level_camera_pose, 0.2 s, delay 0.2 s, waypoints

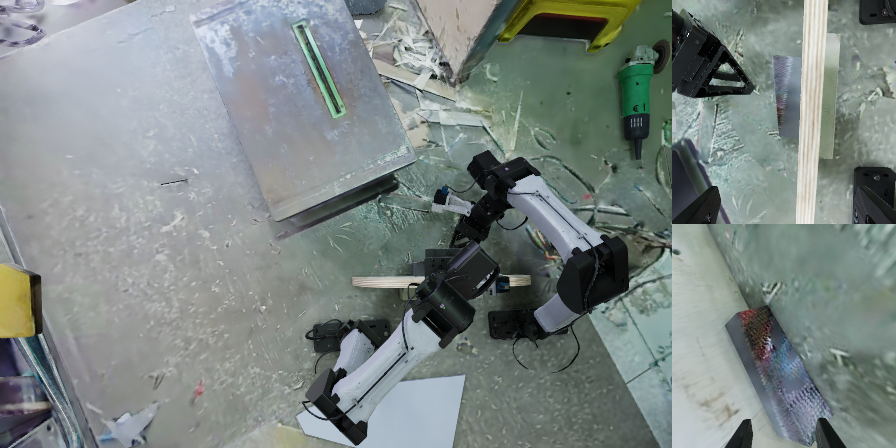R 301 989 54, -39 74 -55, 44 67 59, 40. L 228 838 -32, 28 95 11, 3 11 -99, 84. Camera 1072, 0 100 10, 100 0 0
R575747263461574445544567559040 L557709242528595511503511401084

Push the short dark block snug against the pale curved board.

R575748266460576448543565562040 L557710241528595510503510401085
